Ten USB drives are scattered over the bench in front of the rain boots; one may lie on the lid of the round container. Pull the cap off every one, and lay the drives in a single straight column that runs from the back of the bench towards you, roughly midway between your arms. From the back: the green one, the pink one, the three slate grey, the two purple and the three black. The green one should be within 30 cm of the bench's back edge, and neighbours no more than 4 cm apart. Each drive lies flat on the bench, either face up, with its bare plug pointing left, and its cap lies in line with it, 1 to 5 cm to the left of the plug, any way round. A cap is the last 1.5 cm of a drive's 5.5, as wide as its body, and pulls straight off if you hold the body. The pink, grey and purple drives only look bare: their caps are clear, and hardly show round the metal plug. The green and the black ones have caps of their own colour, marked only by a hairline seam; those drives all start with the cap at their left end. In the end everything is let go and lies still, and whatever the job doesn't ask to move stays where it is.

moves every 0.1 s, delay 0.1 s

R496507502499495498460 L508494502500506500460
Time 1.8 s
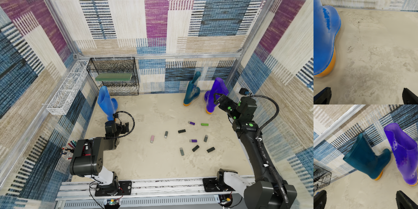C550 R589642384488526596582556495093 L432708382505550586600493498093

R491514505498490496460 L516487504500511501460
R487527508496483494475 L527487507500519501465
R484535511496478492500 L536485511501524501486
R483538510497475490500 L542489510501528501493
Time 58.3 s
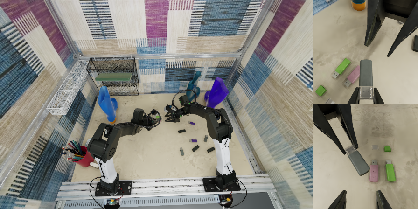C550 R512708390417555498498502600040 L495707385570555546553503416017

R491508498 L495510494495537498490
R484514497 L499517488494534498490
R481518497 L501522483493530497490
R482518499 L503524479493526497490
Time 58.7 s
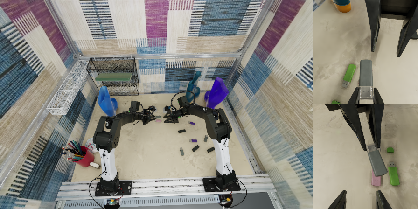C550 R509711389416555496497502600040 L493708392578557526528505404017

R486514502 L503520479493521496490
R490510504 L502514481494516495490
R491506505 L504510482495512494490
R491505504 L506508483495510493490
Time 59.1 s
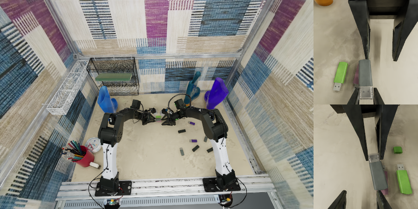C550 R505716387417556496498504600040 L493715392580559512512504401017

R490505504 L507507485494508493490
R490506503 L508507486494508493490
R492507502 L509505487495508493490
R493507502 L509502488496507493490
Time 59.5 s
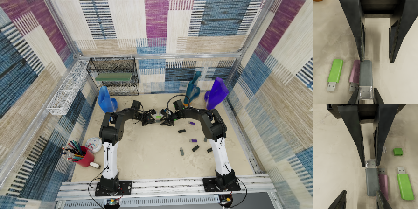C550 R503718388417555497498503600040 L493718391580560509509503400017

R495505501 L509499488496506493490
R498504502 L508498487495506493490
R500503502 L508497488495506493490
R500503501 L508497488495505493490
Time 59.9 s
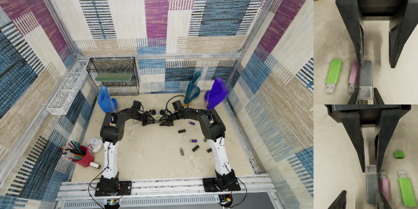C550 R502719388416554497497502600040 L493719391580560508508503400017

R500504501 L507498487495505492490
R500504501 L507498486495505492490
R500504501 L507498486495505493490
R500504501 L507498487495505493490
R500504501 L507498487495505493490
R500504501 L507498487495505493490
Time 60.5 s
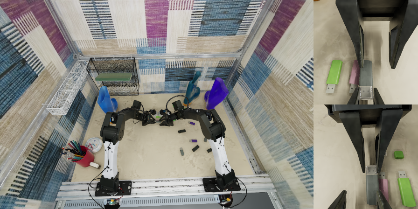C550 R502719388416554497498502600040 L493719391580560508507503400017

R501503501 L507498487495505493490
R501503500 L507497487495505493490
R501502500 L507496488496505493490
L506496491497503494490
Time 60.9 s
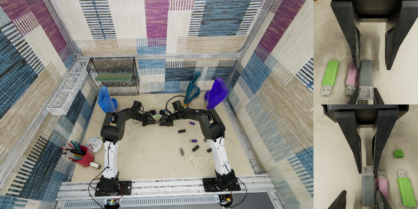C550 R502720388417555498498502600040 L494719390581559505506501400017

L504497493498502495490
R500497501 L503498494498502496490
R500496500 L502499494498502497490
R500496500 L502499494498502497490
